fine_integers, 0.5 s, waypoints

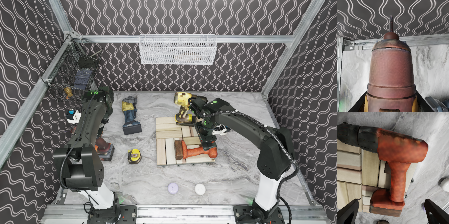R 294 -88 133, 3 3 -100, -97 -24 -3, 90. L 286 413 214, 0 57 -82, 100 -4 -3, 51. Camera -134 75 876, 63 0 -78, 0 -100 0
29398,-8825,13336,-24398,19186,-82,9020,28564,41285,21395,-19185,-18193,-5617,5100

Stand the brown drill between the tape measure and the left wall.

28355,-9304,13572,-24715,19629,203,9020,27950,42641,21838,-18131,-17695,-6710,942
